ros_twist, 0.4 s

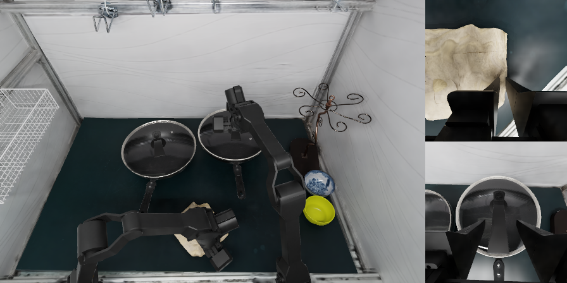R 523 -175 202, 59 -2 -81, 0 -100 2, 56. L 136 -67 19, 8 -13 -99, -82 -57 1, 7. Camera -136 -66 890, 65 -2 -76, -2 -100 0

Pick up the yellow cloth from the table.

right_twist: {linear: {x: 0.000, y: 0.000, z: 0.000}, angular: {x: 0.00, y: 0.00, z: 0.00}}
right_gripper: {position: 0.056}
left_twist: {linear: {x: -0.002, y: 0.001, z: 0.021}, angular: {x: 0.14, y: -0.15, z: 0.01}}
left_gripper: {position: 0.000}
